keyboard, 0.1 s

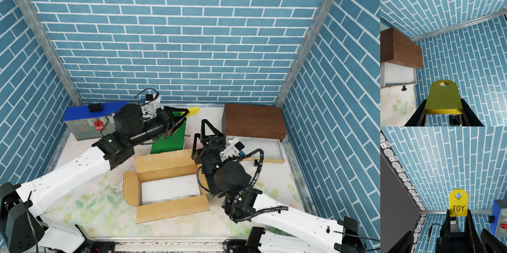R 45 493 396, -25 -19 95, -20 97 14, 80. L -10 501 464, 82 7 56, 20 -97 -17, 39. Camera 875, 2 77 64, 100 -2 0

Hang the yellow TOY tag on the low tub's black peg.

R> r2 s9 q2 l2 L> a5 r3 s12 e3 l1 x39
